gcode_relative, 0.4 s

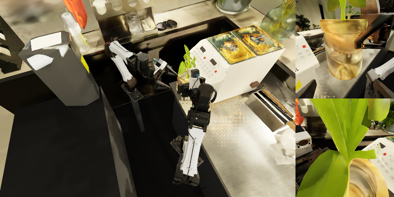R 127 -116 437, 41 91 -9, 91 -41 0, 84. L 93 -48 383, 41 -91 -7, -91 -41 -2, 94. Camera -306 -462 1058, 28 49 -82, 80 -60 -8

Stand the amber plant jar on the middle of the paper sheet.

T1 G91 G1 X0.0 Y0.0 Z0.0 A0.0 B0.0 C0.0 S43.6
T2 G91 G1 X14.1 Y-31.5 Z-2.1 A0.2 B0.2 C-0.1 S94.2
